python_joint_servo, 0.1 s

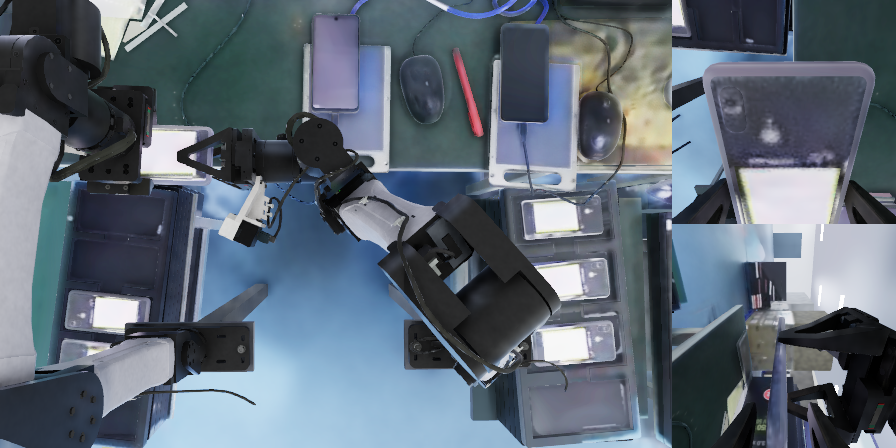R joints 41 118 51 66 -49 -91, 282 181 143, 2 100 -1, 1 1 100, 39. L joints 2 95 85 -81 1 -86, 292 240 151, -2 0 -100, 100 -4 -2, 79. Camera 177 1 705, 3 -2 -100, -1 -100 2
right.servo_j([0.709, 2.066, 0.898, 1.148, -0.855, -1.595])
right.gripper.move(0.039)
left.servo_j([0.030, 1.659, 1.484, -1.407, 0.014, -1.499])
left.gripper.move(0.079)

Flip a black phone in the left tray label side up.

right.servo_j([0.641, 2.015, 0.798, 1.187, -0.918, -1.599])
right.gripper.move(0.040)
left.servo_j([0.161, 1.608, 1.431, -1.401, 0.012, -1.373])
left.gripper.move(0.066)
